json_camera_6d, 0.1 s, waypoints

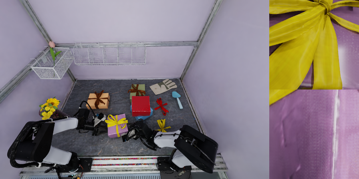R -40 278 752, -66 2 75, -19 -97 -14, 43. L -199 280 738, 88 30 38, 23 44 -87, 45. Camera 791, -1 -64 -77
{"right": {"position": [-0.040, 0.278, 0.752], "rotation": [-0.727, 0.237, -0.645, -0.189, -0.971, -0.144], "gripper": 0.043}, "left": {"position": [-0.199, 0.280, 0.738], "rotation": [0.423, -0.849, -0.316, 0.228, 0.437, -0.870], "gripper": 0.045}}

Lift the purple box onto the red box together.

{"right": {"position": [-0.071, 0.246, 0.714], "rotation": [-0.667, 0.241, -0.705, -0.170, -0.970, -0.171], "gripper": 0.042}, "left": {"position": [-0.199, 0.255, 0.707], "rotation": [0.409, -0.849, -0.334, 0.203, 0.442, -0.874], "gripper": 0.045}}
